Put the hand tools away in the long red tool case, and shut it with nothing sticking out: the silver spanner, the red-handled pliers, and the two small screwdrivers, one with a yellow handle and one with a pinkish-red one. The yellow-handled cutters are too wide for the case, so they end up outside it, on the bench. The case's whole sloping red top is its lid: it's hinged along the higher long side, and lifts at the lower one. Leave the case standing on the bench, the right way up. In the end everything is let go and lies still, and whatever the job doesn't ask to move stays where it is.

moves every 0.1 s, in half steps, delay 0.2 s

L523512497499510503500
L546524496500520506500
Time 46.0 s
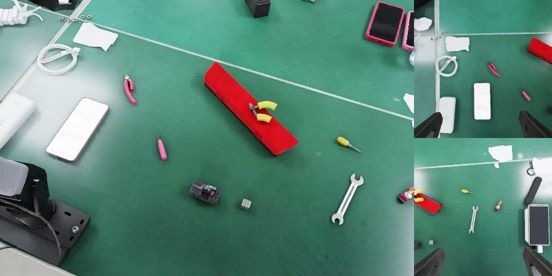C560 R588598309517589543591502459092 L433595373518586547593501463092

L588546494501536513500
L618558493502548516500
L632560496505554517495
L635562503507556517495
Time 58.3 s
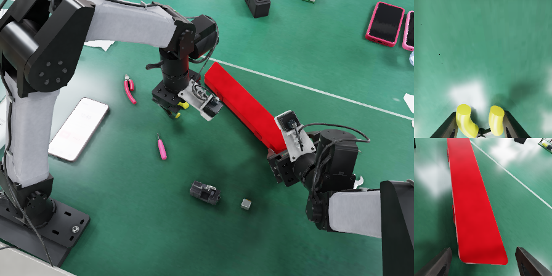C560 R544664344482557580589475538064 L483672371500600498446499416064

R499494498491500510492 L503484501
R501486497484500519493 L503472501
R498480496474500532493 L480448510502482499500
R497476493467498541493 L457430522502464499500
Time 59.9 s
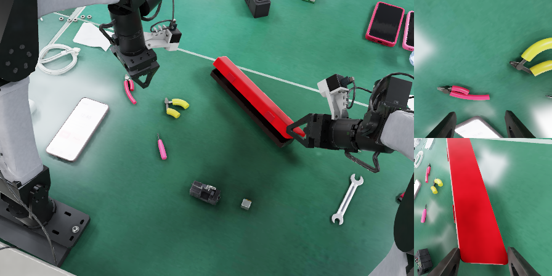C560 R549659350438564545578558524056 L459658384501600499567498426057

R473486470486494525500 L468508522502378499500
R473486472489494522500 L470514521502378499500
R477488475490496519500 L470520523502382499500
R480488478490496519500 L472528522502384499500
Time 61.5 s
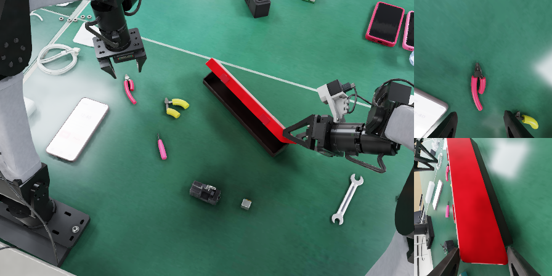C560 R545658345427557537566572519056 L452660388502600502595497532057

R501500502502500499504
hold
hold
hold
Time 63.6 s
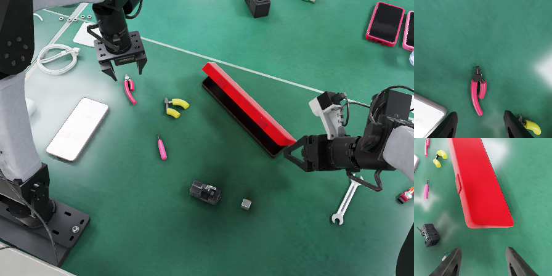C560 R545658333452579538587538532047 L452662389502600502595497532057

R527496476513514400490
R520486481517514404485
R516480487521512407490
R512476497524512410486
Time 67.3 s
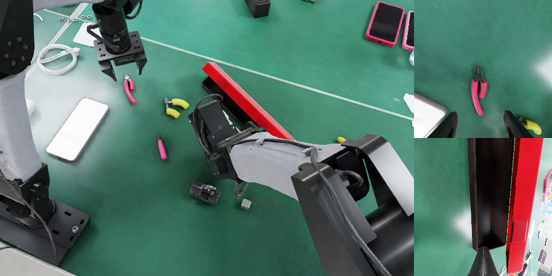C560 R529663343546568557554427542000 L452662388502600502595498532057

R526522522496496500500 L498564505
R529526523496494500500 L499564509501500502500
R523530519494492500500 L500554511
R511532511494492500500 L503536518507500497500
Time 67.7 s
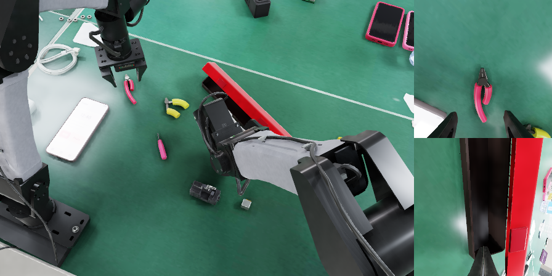C560 R533665346547567557555427540000 L450669386499600497595502532057

R504532505494492500500 L506526521511500495500
R502526499494494502500 L506518519511500495500
R502518495496494502500 L505514517509500496500
R502512495496496502500 L504510516507500497500
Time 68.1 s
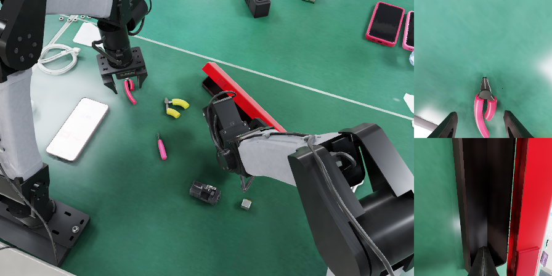C560 R534668348546567557555427541000 L450672386500600498595501532057

R504512494496496500500 L505506517507500497500
R502510495494496500500 L504506516506500498500
R504510494494496500500 L503506514506500498500
R504510494494496500500 L503506512
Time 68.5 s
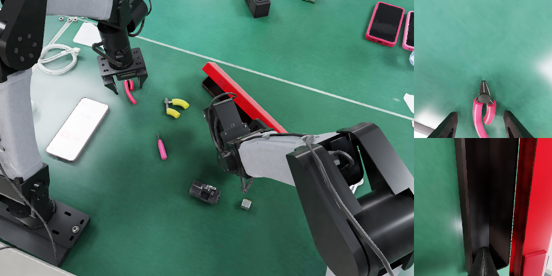C560 R534669348546567558555427541000 L451673387500600500595500532057

R502508495 L501506508
R501504497 L499506503
L498506501
L497504499
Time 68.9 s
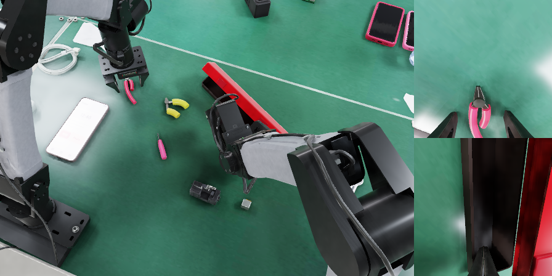C560 R534670347545569557554428544000 L451673389501600502595498532057

L497502499
hold
hold
L497504499
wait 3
L497504499
R504492505502500499514
R510484509502500499509
R514480514502500499520 L497502499500500500478
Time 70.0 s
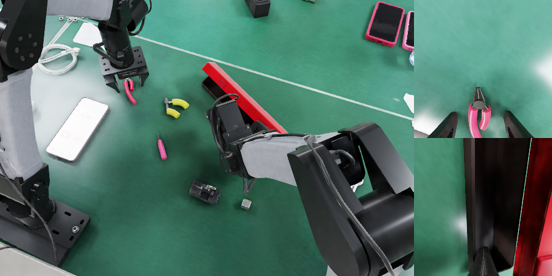C560 R534670347545569557554429544002 L451673389501600502595498532057

R515476515500500500512 L499502498500500500478
R511470517503498501523 L498502496498500501460
R509468516501498502516 L500502494498502501465
R504468516501496502524 L500488494498502501477
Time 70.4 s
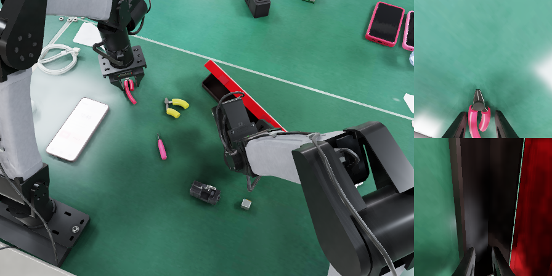C560 R538669349546568556554428543029 L451673389502600503594497533024

R500472515501496502516 L500474494498502501477
R496476512499496503519 L518444491499498498477
R492482507499496503512 L536414488501494493490
R491484506500496504508 L582398484508486482490
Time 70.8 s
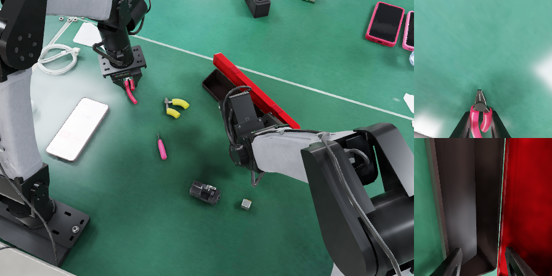C560 R540667350547567557553427543056 L451673389502600502594498533024

R490490502498496505500 L625388488518478471490
R487492501498496505486 L660398484525474462490
R486492497498498505486 L675412485526468453490
R484484492498498505486 L679430494526464448490
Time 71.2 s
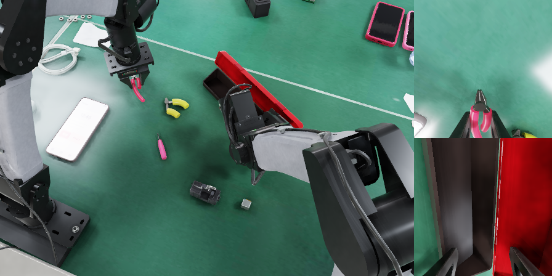C560 R539666351546568557553427543056 L462666385505600504593494537024

R482474488501500502494 L680442498527460446490
R468448470505502502494 L678450497526460446490
R457422453508504503500 L677454499527462444490
R474422415508514510500 L647454507523466452490
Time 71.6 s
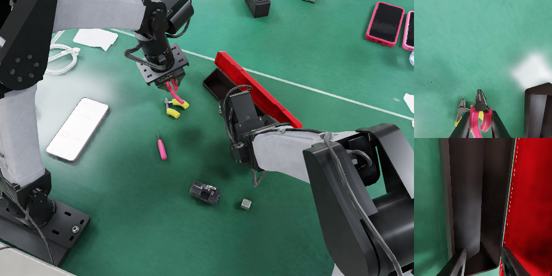C560 R539667348545571554553430547041 L485665381519597516585476547024

R506438383503526514500 L616460513520472459490
R558468373496548521500 L575464519514478471490
R585494375488562529500 L549468519511484478490
R596508401485572536500 L536468515508490484490
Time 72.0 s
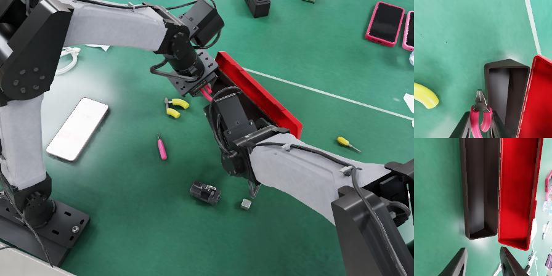C560 R534656335541573554562434541040 L501663380531592525574460554024

R599512419483576544500 L532468511509494485490
R591510437482574546500 L532468509509496485490
R578508449483572548500 L532468509507498486490
R570502461485570549500 L528472506506500489490
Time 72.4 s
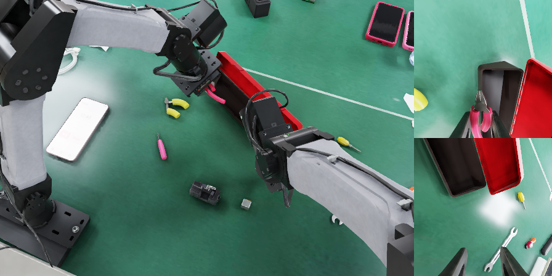C560 R550657324542585533585451517040 L502663381532591528571458556024

R564496472490570549500 L521474504505500491490
R562502472488568550500 L515476505505500491490
R558512472484566552500 L511478506504500494490
R551526471483564552500 L507480506504500494490
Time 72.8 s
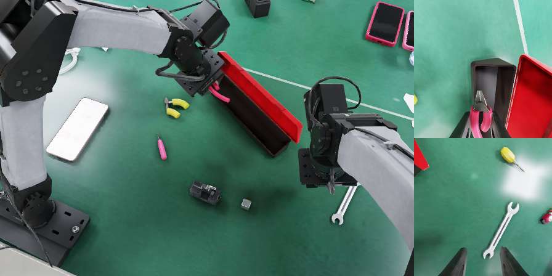C560 R565657321529594516595474483040 L504662381534589529569455556024

R545532473483562552500 L506482504
R527526476485548543500 L506482504
R512518482488536533500 L503484503
R495510487491520521500 L503484503
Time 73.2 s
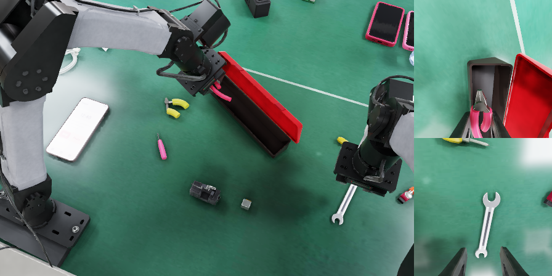C560 R577661318509600503588494452040 L505662381535589530569454556024

R488504492493510514500 L503486503
R488502492493506509500 L503490501
R493502492491504506500 L503496501
R494502491491504506500
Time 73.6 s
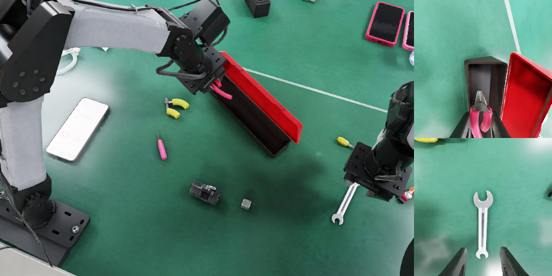C560 R577661317502600502584500446040 L505660382536588531568453556024

R497502493491504504500
R496502491493502503500
R497502493
R498500494
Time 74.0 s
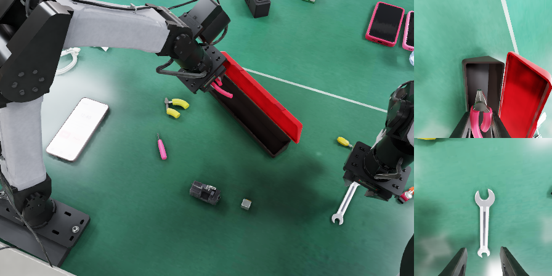C560 R576662317500600500584500445040 L505659382536588531568452556024

hold
hold
hold
hold
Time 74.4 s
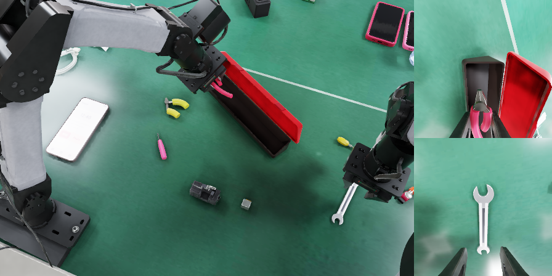C560 R576662316500600498584499445040 L505659382536588531568452556024

R502514504504500498500 L505510502
R502526506 L510518509499502503490
R502546506506500498500 L519532514
R500566504506502498500 L525550518
R498566501 L521570513496502506490
R500554504506500498500 L515576509494504507490
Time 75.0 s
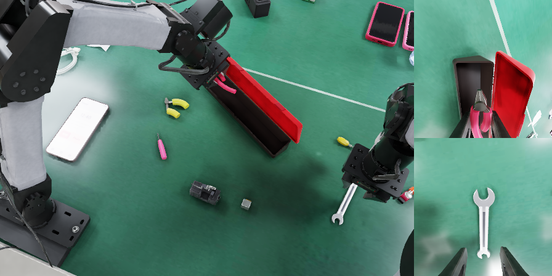C560 R576666316500600498583499445040 L509658385539586533567449554024

R503536507506500498500 L510562504496502506490
R503528507504500498500 L511548506
R502520504 L509538505
R500516500 L504534500
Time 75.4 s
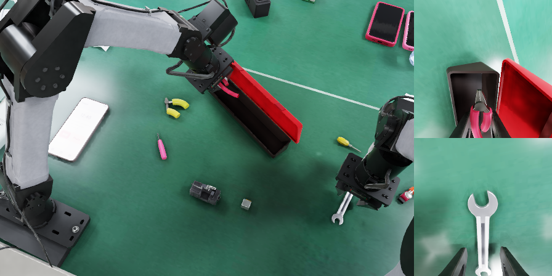C560 R576672316500600498583499444040 L510664386537587531568451555024

R500512500 L501536497496502506490
R500512500 L498536496496502506490
R499510498 L498536496496502506490
R499510498 L498538494496502506490
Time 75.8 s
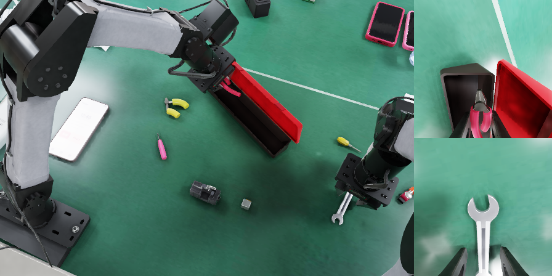C560 R576672316499600498583499444040 L511664387538587532567450555024

R499510498 L498534494496502506490
R500506500 L498522494
L500508496
hold
